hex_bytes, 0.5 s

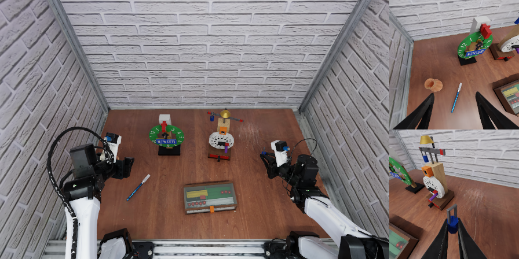R 287 730 437, -46 33 83, 88 5 47, 16. L -268 657 381, 17 63 76, 98 -2 -21, 72. Camera 896, 0 79 62, 100 0 0

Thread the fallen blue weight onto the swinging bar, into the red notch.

8DE78B95E8339B47E3E738008008008008008003B0
